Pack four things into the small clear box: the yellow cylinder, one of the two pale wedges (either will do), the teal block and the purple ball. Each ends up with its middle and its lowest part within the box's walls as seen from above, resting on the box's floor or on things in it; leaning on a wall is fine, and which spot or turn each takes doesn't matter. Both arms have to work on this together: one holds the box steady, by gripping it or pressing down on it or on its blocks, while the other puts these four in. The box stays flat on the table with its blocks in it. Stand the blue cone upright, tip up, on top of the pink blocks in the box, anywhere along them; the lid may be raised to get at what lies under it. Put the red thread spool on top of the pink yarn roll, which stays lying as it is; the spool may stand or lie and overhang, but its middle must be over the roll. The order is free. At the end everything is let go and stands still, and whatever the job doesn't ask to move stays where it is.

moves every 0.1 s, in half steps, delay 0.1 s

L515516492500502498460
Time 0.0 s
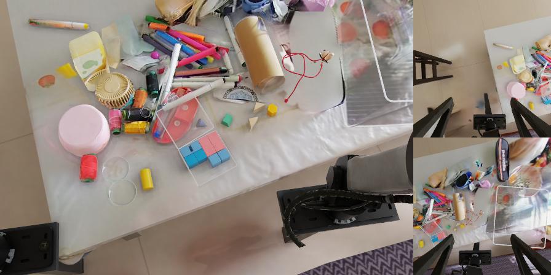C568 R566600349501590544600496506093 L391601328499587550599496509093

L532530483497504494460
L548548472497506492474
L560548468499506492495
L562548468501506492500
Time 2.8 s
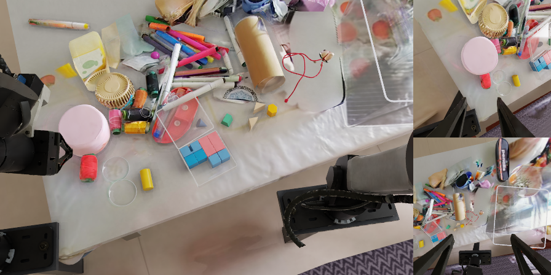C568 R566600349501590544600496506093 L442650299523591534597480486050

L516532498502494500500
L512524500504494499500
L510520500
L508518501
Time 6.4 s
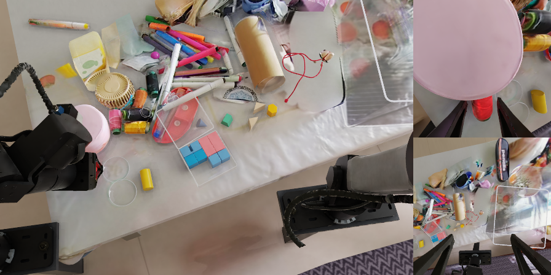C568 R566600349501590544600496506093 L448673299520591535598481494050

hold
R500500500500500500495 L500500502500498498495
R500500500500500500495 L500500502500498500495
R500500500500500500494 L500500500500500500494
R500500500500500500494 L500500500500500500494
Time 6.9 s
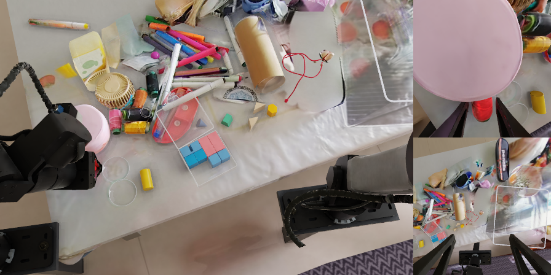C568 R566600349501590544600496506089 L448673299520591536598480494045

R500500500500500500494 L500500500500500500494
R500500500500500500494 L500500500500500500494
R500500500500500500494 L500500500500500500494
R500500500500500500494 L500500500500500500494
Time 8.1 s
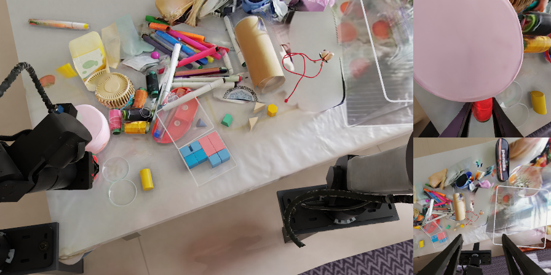C568 R566600349501590544600496506064 L448673299520591536598480494033

R500500500500500500494
R500500500500500500494
R500500500500500500495
hold
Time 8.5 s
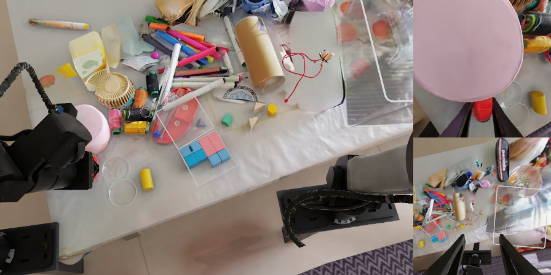C568 R566600349501590544600496506056 L448673299520591536598480494033

hold
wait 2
R484508490498492500500 L503478491
R469518481498484498500 L504456485
R453528469496474499500 L503426483
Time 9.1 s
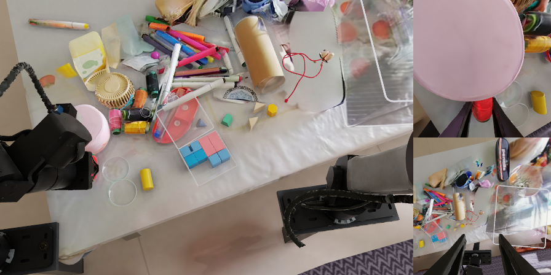C568 R565601349501590543600496507055 L448672298520591535598481495033

R441528460498468498500 L504406487
R439524461502466498500 L496404488
R437524461502464498500 L482436515495498509500
R438526463500464498500 L472464543492500511500
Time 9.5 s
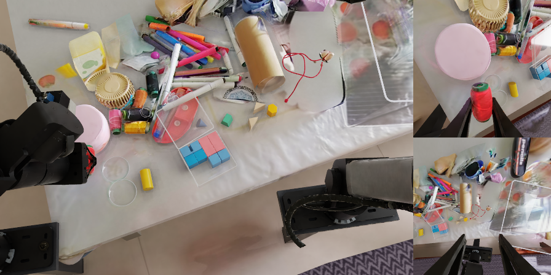C568 R557607342495592539598496522055 L451658298524590538597477494033

R440526465500464498500 L472484565492502511500
R438530463500464498500 L482500569493510505500
R435532459499462496500 L495510572498516500500
R440528463499466496500 L505510570503516495500
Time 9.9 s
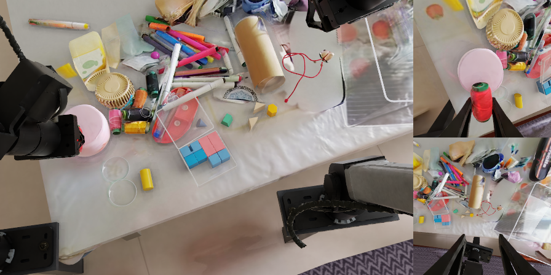C568 R547613336489593534591496540055 L445658309515593534599483502033

R442528462501466496500 L516500552505518493500
R442530462501468496500 L519498531505516493500
R446528466502470498500 L516496514503512495500
R446528466502470498500 L515496506501510496500
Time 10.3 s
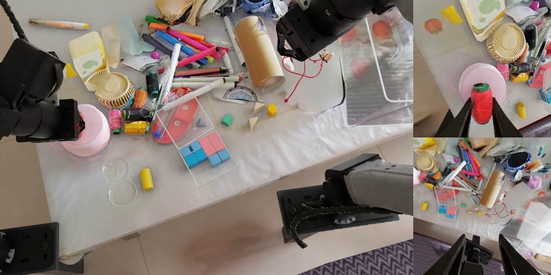C568 R538618330485594530582495557055 L444659315517592534598482499032

R444530466500470498500 L513496504501508496500
R444528466500472498500 L512496502501506496500
R442530466500472498500 L510496502502506498500
R440534467499472496500 L506496501
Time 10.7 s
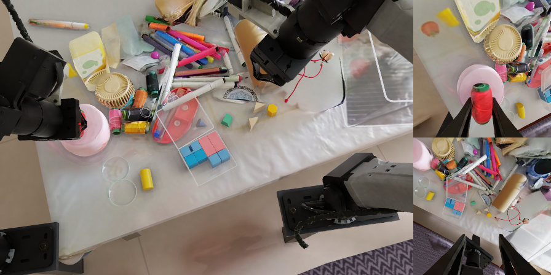C568 R528624323481595524568495573055 L445659316519592535598482496032

R445534470499474496500 L504496501
R443538468499472494500 L502496502
R441538469499472496500 L502496502
R443534468499472496500 L502496502
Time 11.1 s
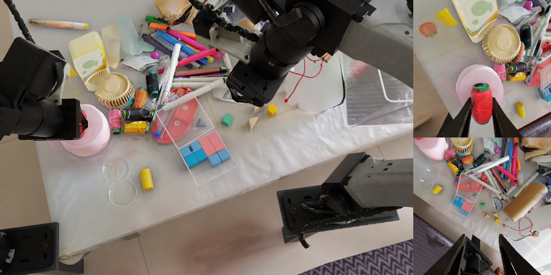C568 R519630317480596519554494584055 L445659316519592534598481495032

R441536469499472496500 L500496502
R438536467499470496500 L500496502
R443536468499472496500
R442538466499470494500
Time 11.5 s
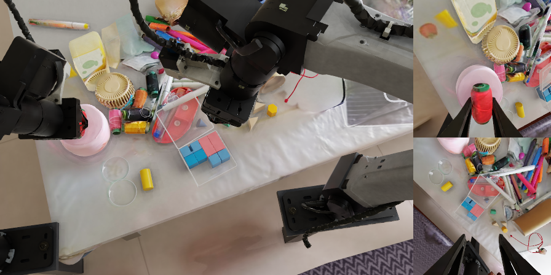C568 R510636311480597515539494592055 L445659316519592535598481494032

R440538465499466496500
R442534466499466496500
R440534465499464496500
R435534461499464496500
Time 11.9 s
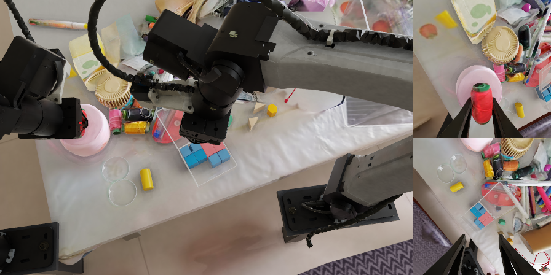C568 R501643306482598510523494597055 L445659316520592535598481494032

R436528463500464498500
R428524465500464500500
R428520467500464502500
R430520464500464502500
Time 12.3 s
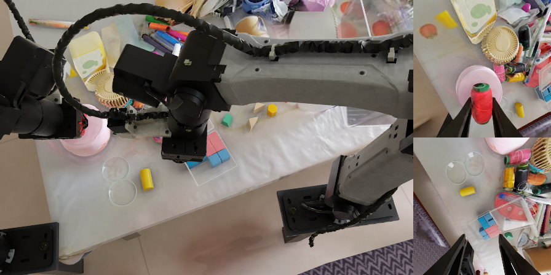C568 R493650301485599506506495600055 L445659316520592535598481494032

R449510473498474502500
R460510480498478502500
R465508483498482502500
R465514483498482502500
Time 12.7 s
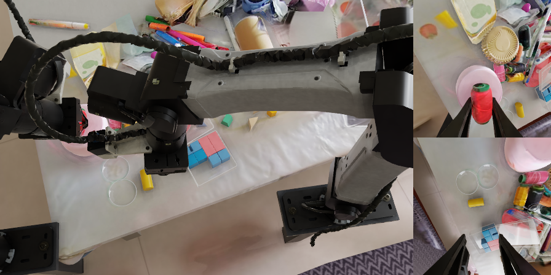C568 R487653297485599504494495600055 L445659316520592535598481494032

R469514481498482500500
R473510484498484502500
R474504486498486502500
R476502488498488502500
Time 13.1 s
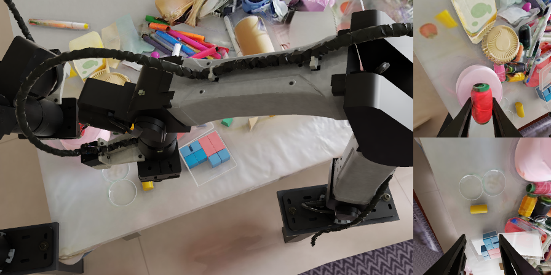C568 R483657296486599503487495599055 L445659316519592535598481495032

R476504488498488500500
R478506487498488500500
R482504487498490500500
R486500490498492500500
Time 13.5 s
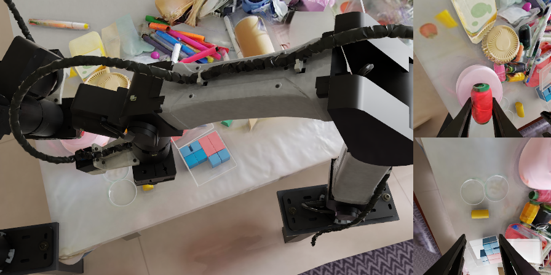C568 R481658295486599503484495599055 L445659316519592535598481495032

R489496492498494502500
R491494493
R491494493
R493494493
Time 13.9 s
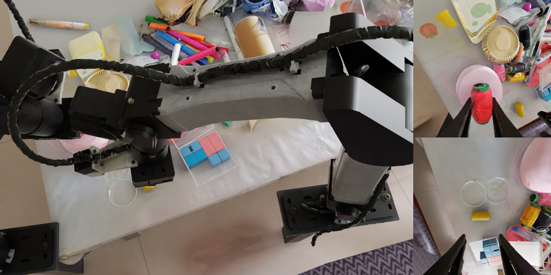C568 R480659294486599503483495598055 L445659316519592535598481495032

R493494493
R497498494
R504502497
R506504499
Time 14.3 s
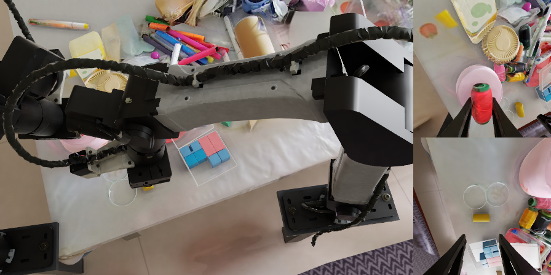C568 R479658294484599502481495598055 L445659316519592535598481495032

R506502499
R504502499
hold
hold
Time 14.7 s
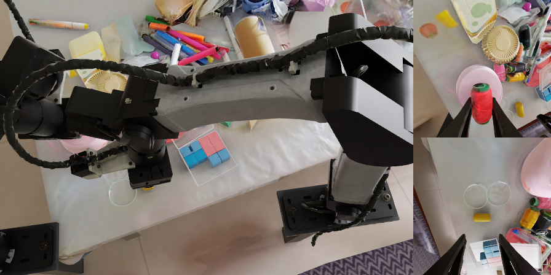C568 R479658294485599502481495598055 L445659316519592535598481495032

hold
hold
R500512500 L500500500500500498516
R498524500 L500500500500500498516
R496540501 L500480500500500500510
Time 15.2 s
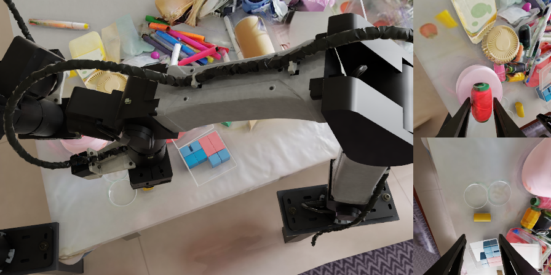C568 R479659294485599502481496598055 L445658316520592535598481495042

R496552499 L500464500
R500544498 L500464500
R498538498 L496466501
R494528499 L491476495494498503500
